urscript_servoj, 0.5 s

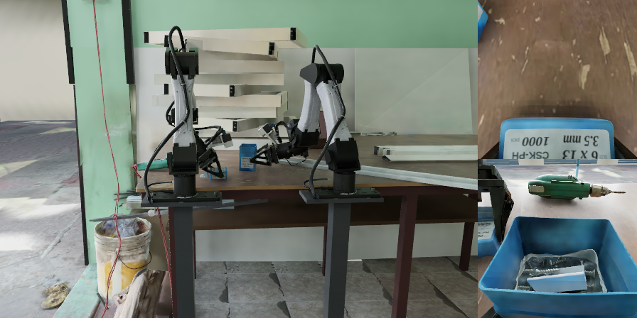R joints 12 118 42 40 -64 -33, 345 -3 43, 17 96 -25, 99 -17 1, 75. L joints 2 96 43 -41 41 92, 235 128 19, -2 -65 -76, -100 -1 4, 75. Camera -1070 144 347, 98 -6 -21, -6 -100 0
servoj([0.2010, 2.0579, 0.7412, 0.6934, -1.1130, -0.5816]) # right
rq_move(47) # right
servoj([0.0312, 1.6682, 0.7520, -0.7232, 0.7148, 1.6050]) # left
rq_move(46) # left

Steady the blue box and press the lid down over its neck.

servoj([0.1989, 2.0914, 0.7618, 0.7080, -1.1220, -0.5643]) # right
rq_move(134) # right
servoj([-0.0266, 1.5420, 0.9514, -0.9947, 0.7237, 1.5703]) # left
rq_move(130) # left
